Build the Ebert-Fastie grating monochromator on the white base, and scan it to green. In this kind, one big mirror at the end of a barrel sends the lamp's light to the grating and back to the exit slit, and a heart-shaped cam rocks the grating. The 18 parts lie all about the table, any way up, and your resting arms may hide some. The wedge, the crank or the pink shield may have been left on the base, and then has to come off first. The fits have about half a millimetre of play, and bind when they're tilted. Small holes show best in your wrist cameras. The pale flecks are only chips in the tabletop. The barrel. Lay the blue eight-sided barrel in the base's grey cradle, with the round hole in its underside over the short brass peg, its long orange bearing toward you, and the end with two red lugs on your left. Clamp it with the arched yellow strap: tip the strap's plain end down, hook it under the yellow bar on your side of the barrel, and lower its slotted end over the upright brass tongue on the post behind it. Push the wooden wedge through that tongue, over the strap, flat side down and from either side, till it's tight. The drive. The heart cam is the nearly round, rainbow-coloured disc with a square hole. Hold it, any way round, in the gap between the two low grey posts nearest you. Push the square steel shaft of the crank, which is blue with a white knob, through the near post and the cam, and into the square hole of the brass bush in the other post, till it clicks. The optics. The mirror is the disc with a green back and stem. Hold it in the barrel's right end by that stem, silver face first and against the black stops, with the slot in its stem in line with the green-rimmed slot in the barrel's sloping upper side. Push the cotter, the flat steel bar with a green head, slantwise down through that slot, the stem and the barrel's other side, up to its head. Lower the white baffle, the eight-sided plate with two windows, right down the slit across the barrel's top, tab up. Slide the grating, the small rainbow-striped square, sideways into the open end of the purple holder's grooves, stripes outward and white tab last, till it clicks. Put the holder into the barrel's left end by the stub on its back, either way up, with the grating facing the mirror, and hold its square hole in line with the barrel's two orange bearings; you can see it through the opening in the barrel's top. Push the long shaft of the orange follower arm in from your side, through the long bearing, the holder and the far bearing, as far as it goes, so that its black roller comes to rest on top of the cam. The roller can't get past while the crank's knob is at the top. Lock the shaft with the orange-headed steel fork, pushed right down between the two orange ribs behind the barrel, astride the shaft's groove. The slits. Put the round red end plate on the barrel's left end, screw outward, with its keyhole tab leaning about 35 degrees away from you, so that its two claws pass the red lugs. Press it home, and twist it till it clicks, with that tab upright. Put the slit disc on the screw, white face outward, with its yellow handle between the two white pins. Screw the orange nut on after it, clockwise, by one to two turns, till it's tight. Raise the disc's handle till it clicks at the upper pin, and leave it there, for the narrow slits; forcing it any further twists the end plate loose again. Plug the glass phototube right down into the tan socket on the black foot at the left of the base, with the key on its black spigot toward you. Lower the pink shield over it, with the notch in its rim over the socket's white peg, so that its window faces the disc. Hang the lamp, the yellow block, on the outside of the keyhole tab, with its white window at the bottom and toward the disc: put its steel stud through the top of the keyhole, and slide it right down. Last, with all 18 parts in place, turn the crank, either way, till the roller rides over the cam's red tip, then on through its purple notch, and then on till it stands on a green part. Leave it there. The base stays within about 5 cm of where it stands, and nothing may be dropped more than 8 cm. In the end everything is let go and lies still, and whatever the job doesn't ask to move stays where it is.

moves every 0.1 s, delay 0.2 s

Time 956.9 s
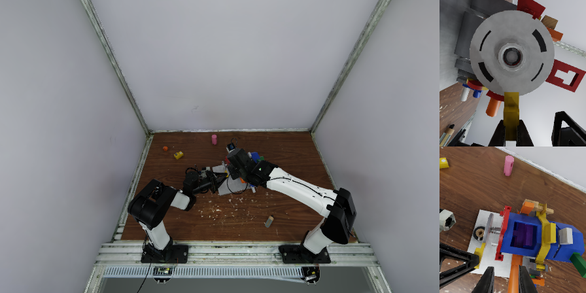C550 R516675366486568572592482536026 L508694362588511546494406535013

hold
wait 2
L503501501
L506501502501499500490
L508501502
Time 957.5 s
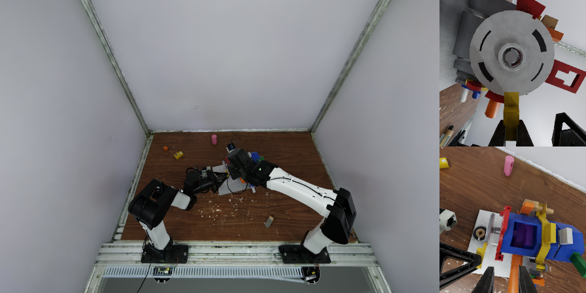C550 R516675366486568572592482536026 L508693363588511546494406535013

L508499502
L508499502
L508499502
L508500503
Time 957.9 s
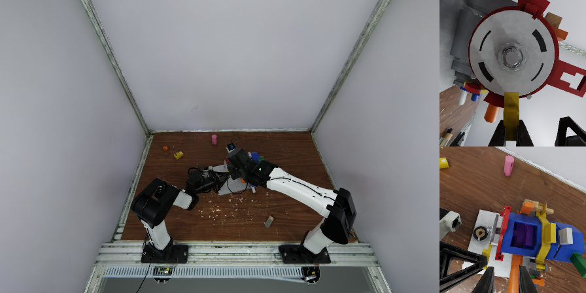C550 R516675366486568572592482536026 L511694363588511546494406534013

L508500503
L506499502
L503499501
L503499501
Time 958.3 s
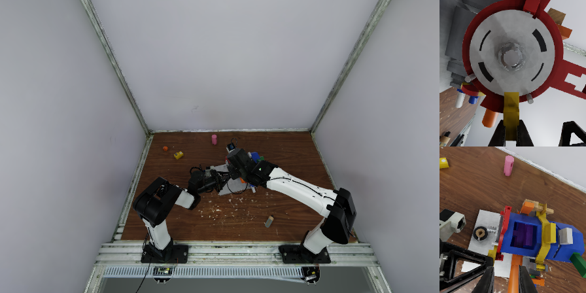C550 R516675366486568572592482536026 L513694364588511547494406534013

L503499501
L503499501
L503499501
L503499501
L503499501
L502499501
L502499501
L502499501
L502499501
L502499501
L502498502497500499490
L502496502494501498490
L502495503492501497490
L501494503490501497490
L500493503489501497490
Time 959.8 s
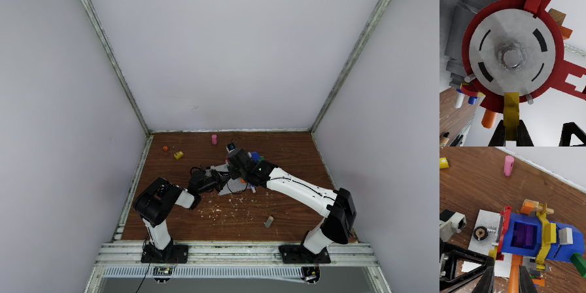C550 R516675366486568572592482536026 L513694364588511547494406535013

L499493502488501497490
L498493503488501497490
L498493503488501497490
L498494502490501497490
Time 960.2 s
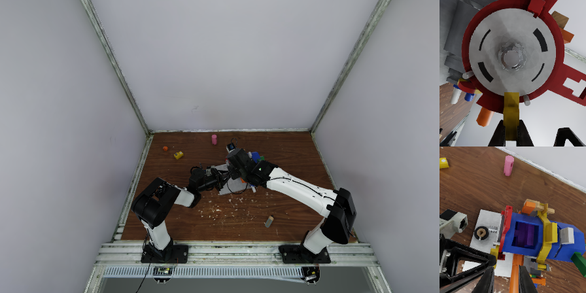C550 R516675366486568572592482536026 L514692365588513546492410542013

L499496501493501498490
L499497500495500499490
L499498500496500499490
L499498500496500499490
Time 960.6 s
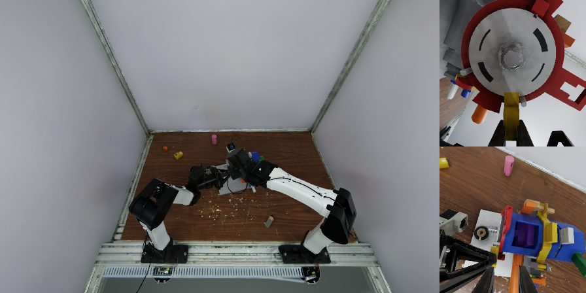C550 R516675366486568572592482536026 L513691365589514544490413548013

L499498500496500499490
L499498500496500499490
L499498500497500499490
L499498500497500499490
L499498500497500499490
L499498500497500499490
L499498500497500499490
L499498500497500499490
L499499500498500500514
L500499500500500500514
L501501499502500500512
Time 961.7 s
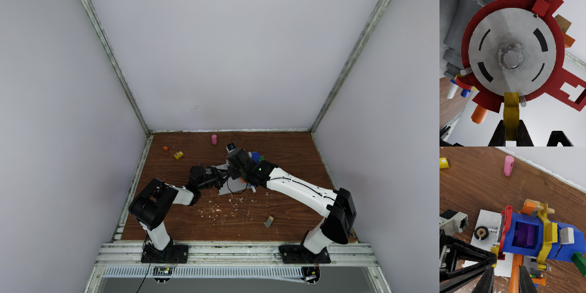C550 R516675366486568572592482536026 L513691365589514544490413548014

L500504497504500501500
L499505497503500501500
L497501497
L495499498501500500500
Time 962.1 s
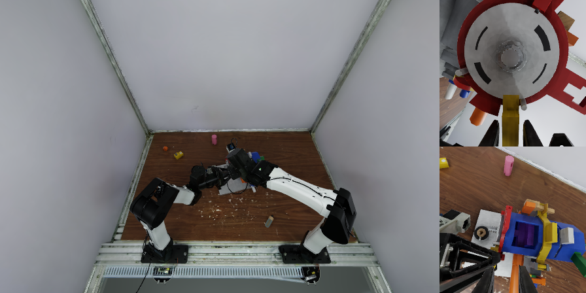C550 R516675366486568572592482536026 L515691366589514543491412547026

L495499498
L495499498499500499500
L495498498
L494498498
L494499499
L494498499
L495498498
L495498498
L495499498
L495499498
L495499498
L494499499
L494498499
L496499498
L496499497
L496499497
L497494489
L498489480
L498485473
L500485469
L495495475498502503500
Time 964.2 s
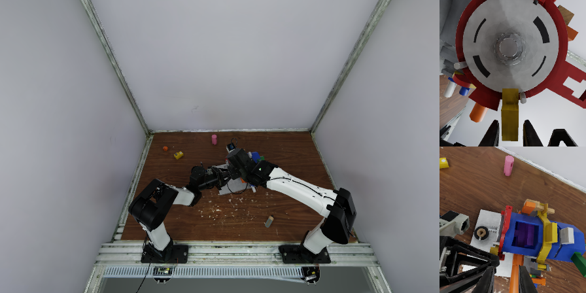C550 R516675366486568572592482536026 L515689363589513543491412547026

L489506481496504506500
L477519490497504510500
L469528495498503514500
L461533499500501516500
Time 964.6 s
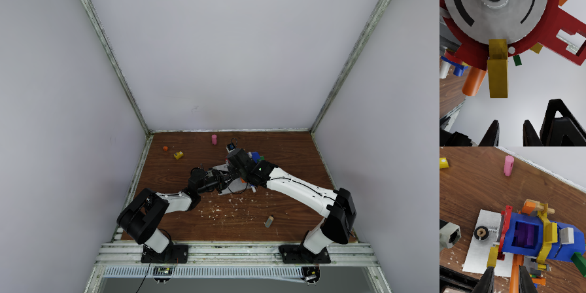C550 R516675366486568572592482536026 L515684357590513541492411546026

L459534499502501517500
L462531498503502516500
L461529499504501516500
L461527499505501517500
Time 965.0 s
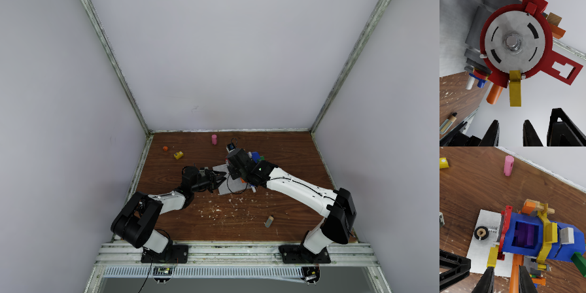C550 R516675366486568572592482536026 L504691360586525544503411545026

L460526499507501517500
L458525500508501517500
L458523501509501518500
L463520499508502516500
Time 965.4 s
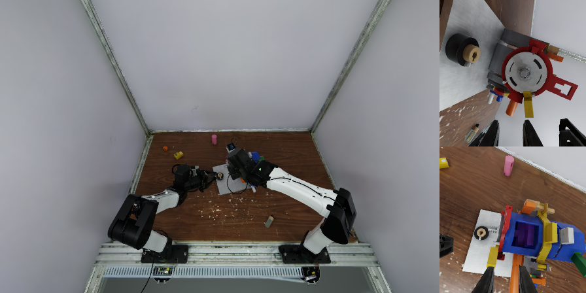C550 R516675366486568572592482536026 L492697364580535548515409540026

L463516500509502517500
L462513502511503517500
L467509503510503515500
L467505506512503516500
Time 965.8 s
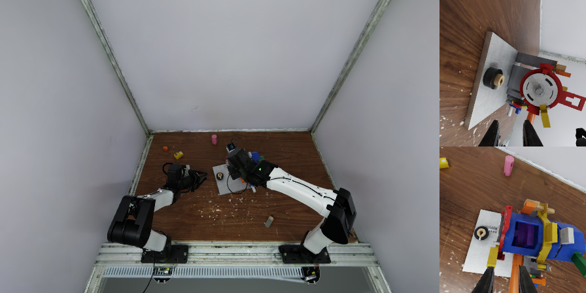C550 R516675366486568572592482536026 L479703367572544554529410533026

L466504508513504517500
L470504506511503515500
L468505507511504516500
L466507508511504517500
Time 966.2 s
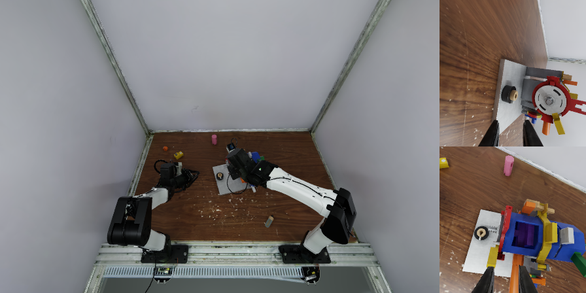C550 R516675366486568572592482536026 L468705371565548560543413523026

L470507507508503515500
L468506508509503516500
L467506509510504518500
L472506508508503515500
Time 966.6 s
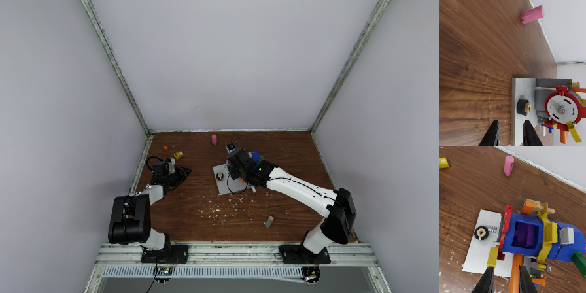C550 R516675366486568572592482536026 L458705375558550565556418514026

L468505509508503517500
L466504511509503518500
L470504509508503515500
L467505510508503517500
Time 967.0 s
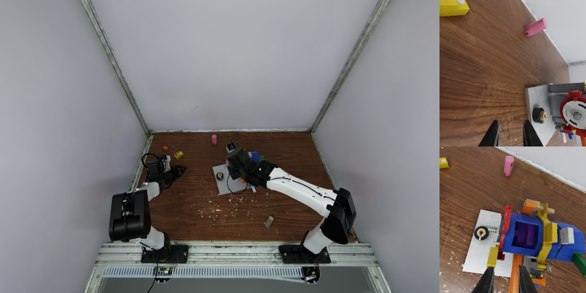C550 R516675366486568572592482536026 L449706379551552568568427505026

L466505511508504519500
L471503509507503516500
L468502511508503517500
L466504512508503519500
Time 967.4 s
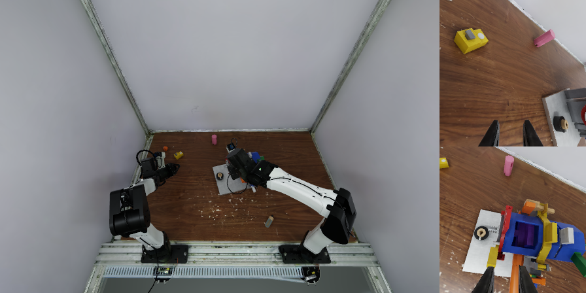C550 R516675366486568572592482536026 L438706385544553573579439497026

L470504511506503516500
L467504513507502517500
L466503515508503519500
L470503513506503516500
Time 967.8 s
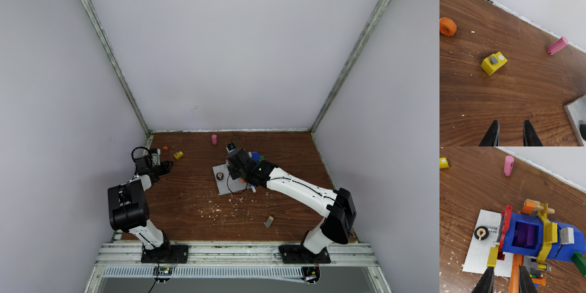C550 R516675366486568572592482536026 L428706390536553576588452492026

L467503517507503518500
L466502520508503519500
L469503518507502517500
L469505521507502518500
